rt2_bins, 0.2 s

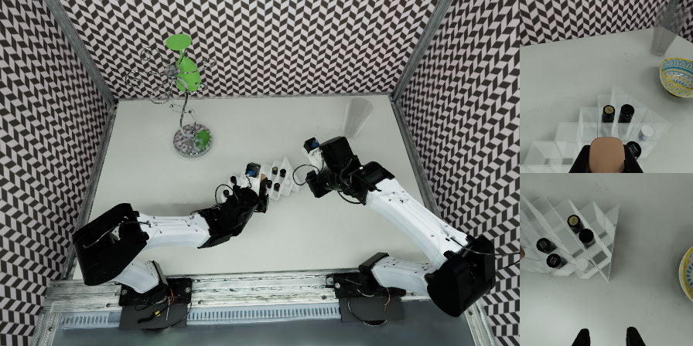R 269 -152 164, 49 28 -83, 49 -87 -1, 26. L 277 -5 148, 85 -42 -32, -42 -91 8, 21. Camera -155 16 933, 50 -2 -86, -3 -100 0

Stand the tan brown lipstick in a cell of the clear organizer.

0 128 128 128 128 128 128 183 128 127 126 127 129 129 227
